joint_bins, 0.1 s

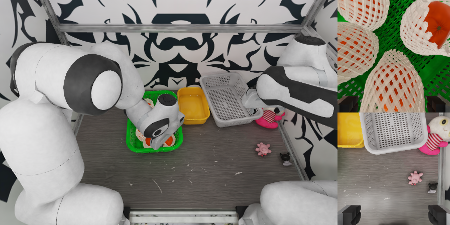R joints 0 -39 1 -158 0 118 45, 325 -304 322, -2 -1 -100, 1 -100 1, 78. L joints -8 18 -22 -149 24 164 -55, 353 63 72, 0 0 -100, 75 -66 0, 78. Camera -103 67 858, 62 -1 -79, -1 -100 1

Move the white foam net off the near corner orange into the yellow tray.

128 128 128 128 128 128 128 255 128 128 128 128 128 128 128 255
